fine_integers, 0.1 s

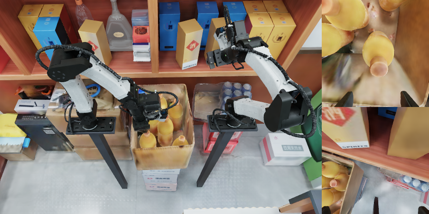R 220 -248 166, 58 18 -80, 30 -95 0, 93. L 10 78 -34, 1 -14 -99, -100 -8 0, 54. Camera -482 6 868, 55 0 -84, -2 -100 -1
22043,-24810,16641,-28604,-4377,-9584,9343,955,7841,-3399,22293,-20664,1637,5412

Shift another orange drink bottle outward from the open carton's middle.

24316,-27547,19224,-28872,-2975,-10105,9398,420,7359,-6075,22266,-20672,1675,5414
